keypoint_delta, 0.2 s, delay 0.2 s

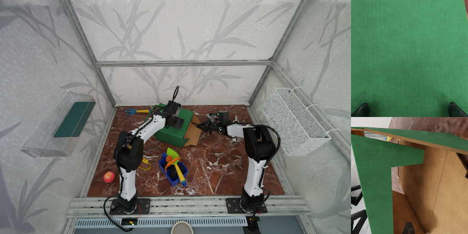R 151 795 591, -87 38 32, 38 92 -8, 0. L -4 742 586, 25 81 53, 91 0 -42, 84. Camera 882, 0 76 65, 100 1 0

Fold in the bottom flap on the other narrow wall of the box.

R531500541497501489496501488 L501501502504501496495502500
